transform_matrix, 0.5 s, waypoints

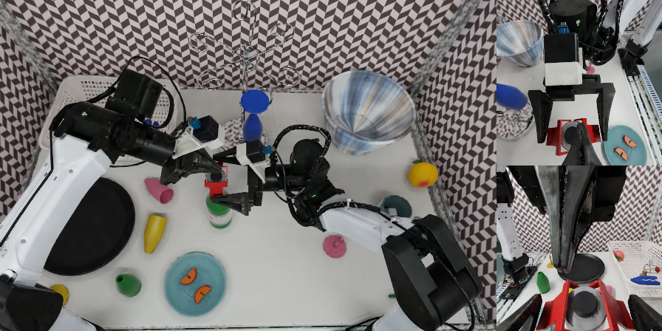R 307 39 231, 1 100 -2, 100 -1 -4, 94. L 296 44 293, -4 -83 -56, -100 4 2, 0. Camera -12 4 851, 49 -4 -87, -2 -100 3
right matrix: 0.035 0.999 0.008 0.307 0.016 -0.009 1.000 0.039 0.999 -0.035 -0.016 0.231; gripper: 0.094
left matrix: -0.006 -0.999 -0.041 0.296 -0.561 0.038 -0.827 0.044 0.828 0.018 -0.561 0.293; gripper: 0.000

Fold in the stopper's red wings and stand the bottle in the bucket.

right matrix: 0.017 1.000 0.019 0.310 0.006 -0.019 1.000 0.044 1.000 -0.017 -0.006 0.230; gripper: 0.095
left matrix: 0.001 -1.000 -0.009 0.306 -0.581 0.007 -0.814 0.046 0.814 0.006 -0.581 0.269
